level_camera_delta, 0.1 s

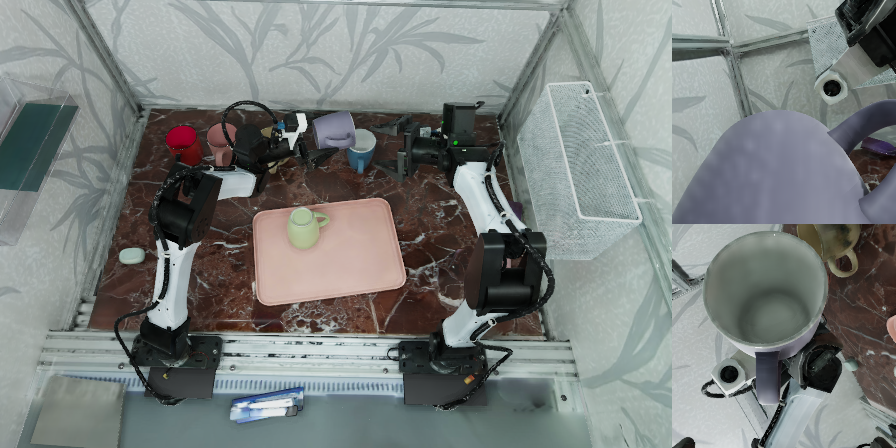R 103 717 566, -88 33 35, 12 86 -50, 76. L -4 762 638, 96 -17 21, 25 19 -95, 86. Camera 989, 2 89 46, 100 -2 0

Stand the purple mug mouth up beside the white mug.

R500500500500500500499 L499490498501499499459
